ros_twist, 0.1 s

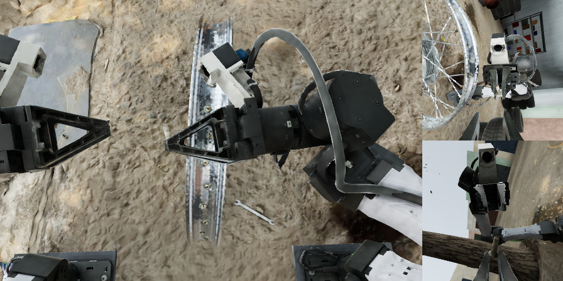R 174 33 539, -16 98 10, 18 13 -97, 9. L 188 123 551, 24 -95 -20, -25 -26 93, 25. Camera 60 -1 870, 33 -2 -94, -3 -100 1

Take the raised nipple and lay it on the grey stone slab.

right_twist: {linear: {x: -0.002, y: 0.032, z: -0.001}, angular: {x: 0.00, y: -0.08, z: 0.07}}
right_gripper: {position: 0.000}
left_twist: {linear: {x: -0.011, y: -0.029, z: 0.019}, angular: {x: -0.01, y: -0.03, z: -0.06}}
left_gripper: {position: 0.026}
